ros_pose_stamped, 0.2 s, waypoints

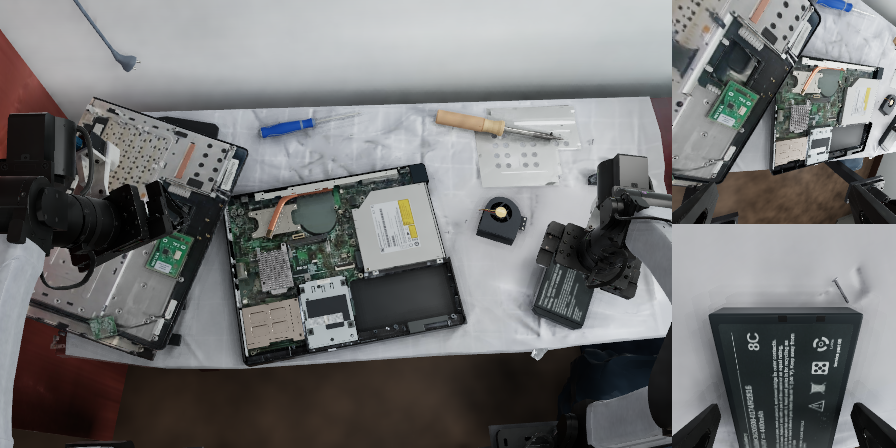R 256 -365 30, 2 0 -100, -47 -88 -1, 94. L 292 232 218, 22 -39 -90, 15 -89 42, 93. Camera -5 19 969, 36 -2 -93, -7 -100 0
right_pose: {position: {x: 0.2557, y: -0.3650, z: 0.0301}, orientation: {x: -0.971, y: 0.240, z: -0.012, w: 0.000}}
right_gripper: {position: 0.0937}
left_pose: {position: {x: 0.2917, y: 0.2318, z: 0.2176}, orientation: {x: 0.969, y: 0.099, z: 0.093, w: 0.209}}
left_gripper: {position: 0.0927}

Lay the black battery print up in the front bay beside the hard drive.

right_pose: {position: {x: 0.2497, y: -0.3623, z: 0.0210}, orientation: {x: -0.972, y: 0.237, z: 0.003, w: -0.001}}
right_gripper: {position: 0.0946}
left_pose: {position: {x: 0.2917, y: 0.2318, z: 0.2175}, orientation: {x: 0.968, y: 0.101, z: 0.093, w: 0.208}}
left_gripper: {position: 0.0923}
